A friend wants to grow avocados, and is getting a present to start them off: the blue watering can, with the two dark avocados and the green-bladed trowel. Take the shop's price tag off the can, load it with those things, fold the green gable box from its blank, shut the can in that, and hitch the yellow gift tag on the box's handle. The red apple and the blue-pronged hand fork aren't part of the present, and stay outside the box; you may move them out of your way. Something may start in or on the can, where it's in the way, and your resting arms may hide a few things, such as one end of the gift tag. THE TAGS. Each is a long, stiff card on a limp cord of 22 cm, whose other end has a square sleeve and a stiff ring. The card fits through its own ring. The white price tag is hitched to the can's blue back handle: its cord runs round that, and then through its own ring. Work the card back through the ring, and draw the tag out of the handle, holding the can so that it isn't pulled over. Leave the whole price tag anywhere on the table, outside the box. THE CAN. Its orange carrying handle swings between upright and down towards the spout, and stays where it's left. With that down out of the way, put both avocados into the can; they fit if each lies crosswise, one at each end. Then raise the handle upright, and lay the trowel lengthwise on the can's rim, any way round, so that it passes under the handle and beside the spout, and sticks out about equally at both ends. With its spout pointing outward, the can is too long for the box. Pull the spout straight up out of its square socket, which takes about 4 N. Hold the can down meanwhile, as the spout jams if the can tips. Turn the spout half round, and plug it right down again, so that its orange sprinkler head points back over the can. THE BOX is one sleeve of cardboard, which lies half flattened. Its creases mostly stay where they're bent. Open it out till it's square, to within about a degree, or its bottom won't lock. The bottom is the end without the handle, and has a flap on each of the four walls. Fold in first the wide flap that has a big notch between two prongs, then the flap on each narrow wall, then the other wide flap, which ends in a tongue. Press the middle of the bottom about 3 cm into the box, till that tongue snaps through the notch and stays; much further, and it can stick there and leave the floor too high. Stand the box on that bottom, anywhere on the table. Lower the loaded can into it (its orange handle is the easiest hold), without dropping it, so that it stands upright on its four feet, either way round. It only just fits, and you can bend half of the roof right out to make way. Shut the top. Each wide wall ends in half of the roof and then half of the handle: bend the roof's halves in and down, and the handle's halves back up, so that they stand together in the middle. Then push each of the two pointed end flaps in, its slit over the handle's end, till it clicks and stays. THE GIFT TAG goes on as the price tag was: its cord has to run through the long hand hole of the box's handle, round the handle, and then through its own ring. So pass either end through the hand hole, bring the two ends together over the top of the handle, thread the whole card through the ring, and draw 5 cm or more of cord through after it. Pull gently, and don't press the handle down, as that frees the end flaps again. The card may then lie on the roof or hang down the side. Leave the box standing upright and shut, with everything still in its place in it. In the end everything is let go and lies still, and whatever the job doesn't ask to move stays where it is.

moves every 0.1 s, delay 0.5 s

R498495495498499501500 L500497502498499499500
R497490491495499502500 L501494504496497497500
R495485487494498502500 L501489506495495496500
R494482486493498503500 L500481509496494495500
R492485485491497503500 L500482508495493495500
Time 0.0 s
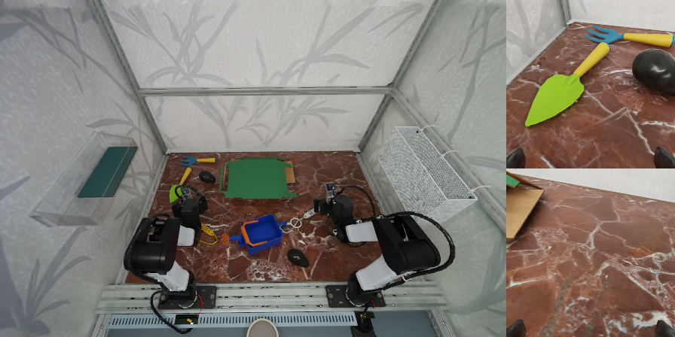C550 R589701384500541591598484508094 L431697375463536586593507537093

R491488484489497504500 L500487505492492495500
R491489482488497504500 L500489503491492495500
R491489481487497504500 L499488503491492494500
R490489479487497503500 L499486502491491494500
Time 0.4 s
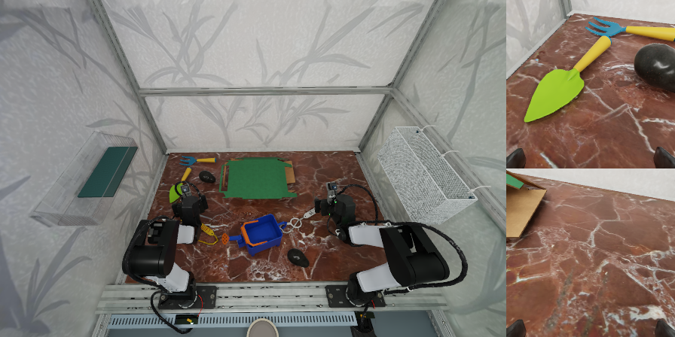C550 R589698381499544590599485509094 L431697376463541583592506538093

R490488478487496503500 L499485503491491494500
R488489475486495502500 L500484502491491494500
R488490472485494502500 L499485502490490494500
R485491468485492501500 L500488502489490494500
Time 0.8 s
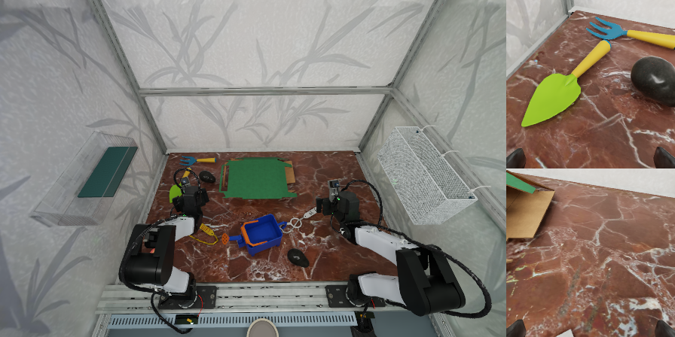C550 R587692377496549587599489511094 L432693379461548578590504543093

R484492465484490500500 L500491502488490493500
R481496460483487498500 L501496502486489493500
R479497456483484496500 L501498502486489492500
R477502452483481493500 L503498504486488490500
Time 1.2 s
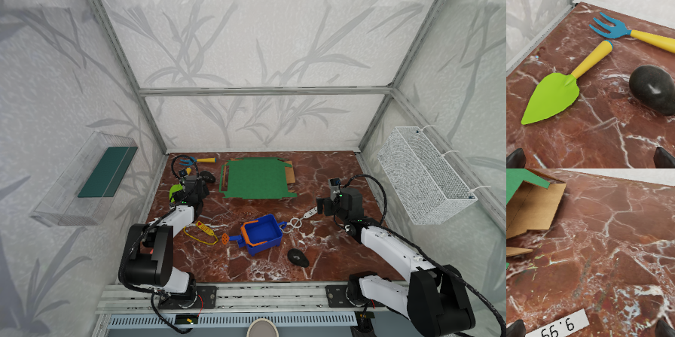C550 R584687372491557581598492516094 L432688383460557572588500548093

R476505450483479491500 L504499504486488489500
R476507450484478490500 L506500505486488487500
R478507450484477490500 L507503505486488486500
R479505451485477490500 L507506505487487485500
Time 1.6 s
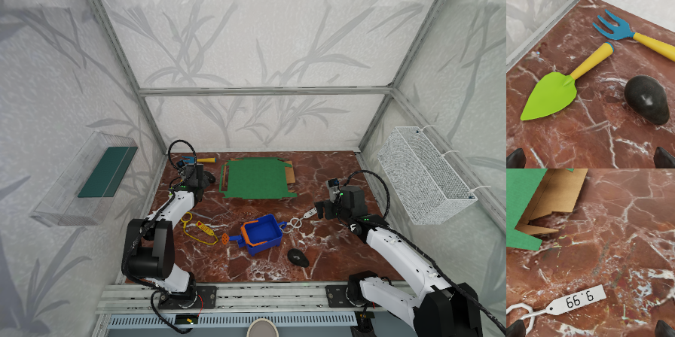C550 R579684364484567573596495526094 L433683387459565564583498555093

R480504451486478490500 L508508506487487484500
R480504451486478490500 L509510507488487483500
R482505451486478490500 L508510508488486483500
R483505452485479489500 L507511507489486483500
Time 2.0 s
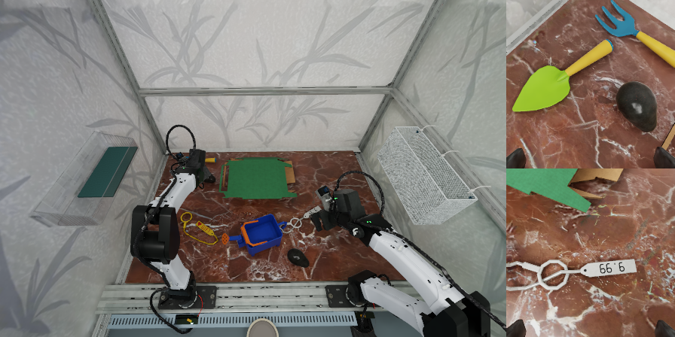C550 R570685351475578558588494546094 L434680393461575553576494564093

R483506453485479489500 L507511506489486483500
R491504465489486492500 L504509498490490488500
R493511467490489493500 L504508498491490488500
R492516466491490494500 L504507499491490488500
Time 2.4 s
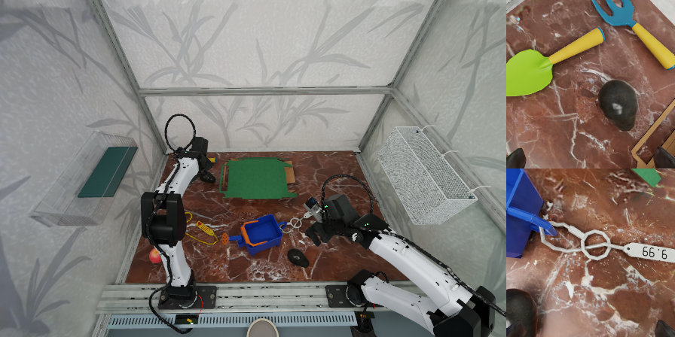C550 R561686337470586542574494567094 L438681400469585543568488572093

R494515472492492494500 L503505500493492491500
R497526475494496495500 L503508501492492491500
R500532479495500496500 L503509498490492491500
R501529483496501496500 L502506499492493492500
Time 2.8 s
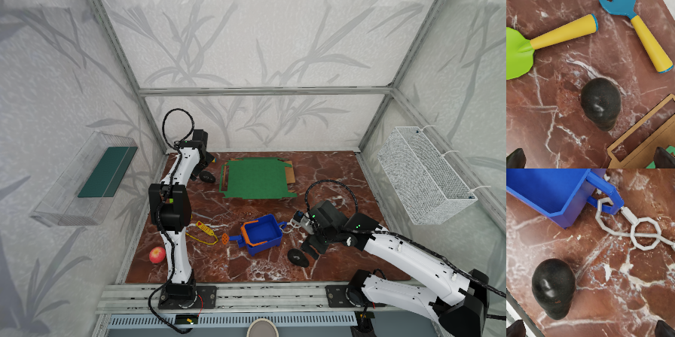C550 R554688325470592526558496581094 L440683405478591535558483580093

R501515491498502498500 L501513499491492491500
R501504499 L501517498491492491500
R503503499 L501515500492493492500
R505504498500501497500 L499519496492495495500
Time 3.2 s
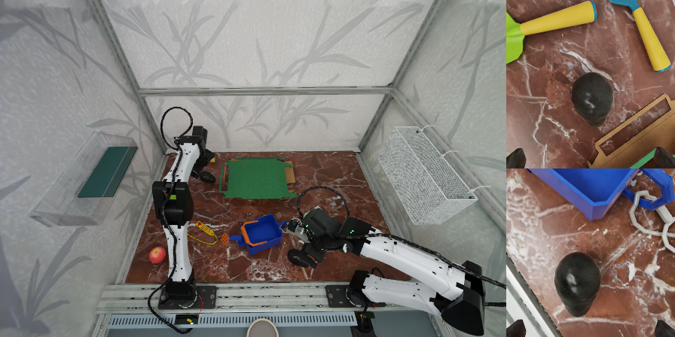C550 R550693318471594518550499587094 L442684408485594531550480584093

R507505497499500496500 L498517493493497497500
R507505497499500496500 L497515493495497498500
R507505497499500496500 L497515494496498499500
R507505497499500496500 L496517495496498499500
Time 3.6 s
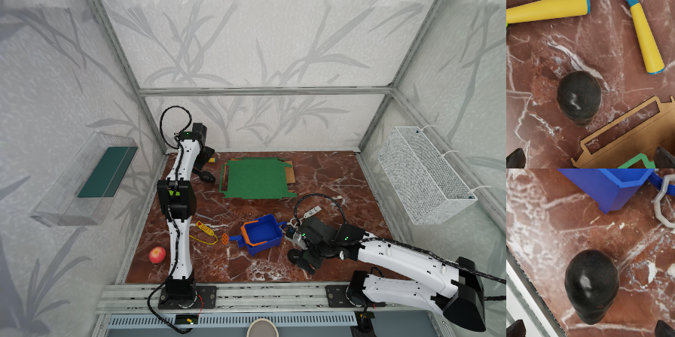C550 R549697315470594517551501586094 L443686413491596528543478588093

R508505497499500496500 L496514497497498499500
R508505496499500496500 L496511499498498500500
R507505496499500496500 L496513498497498500500
R507505496499500496500 L496513496496498500500
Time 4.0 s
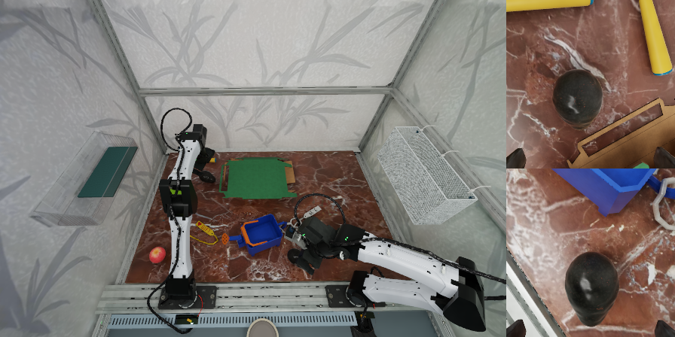C550 R549697315470594517551501586094 L443690413493597525540480589093

R507505496499500496500 L496512495496499500500
R507505496499500496500 L496512495496499500500
R507505497499500496500 L496511494496499500500
R507504497499500497500 L496510494496499500500
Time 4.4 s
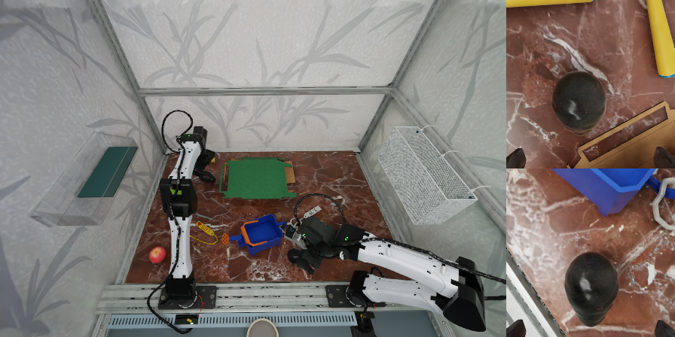C550 R549697315470594517551501586094 L443692413494597525540479589093

R506503497499500497500 L496509494496499500500
R506503497499500497500 L496508494496498500500
R506503497499501497500 L496508494496498500500
R506503497 L496508494496499500500
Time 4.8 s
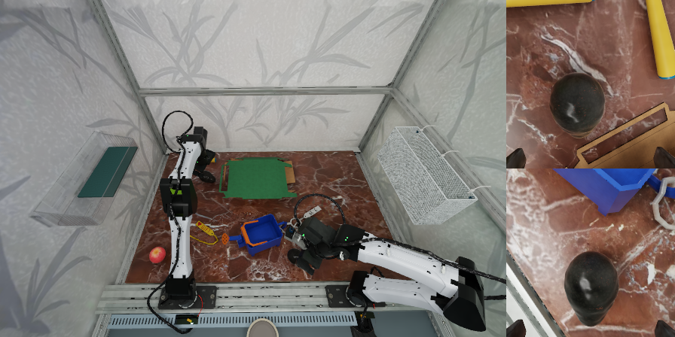C550 R549697315470594517551500586094 L443693414494597525540479589093

R506503497 L496508494496499500500
R506503497 L496508494496499500500
R505503497 L496508494496499500500
R505503497 L496508494496499500500
R503502498 L496508494496499500500
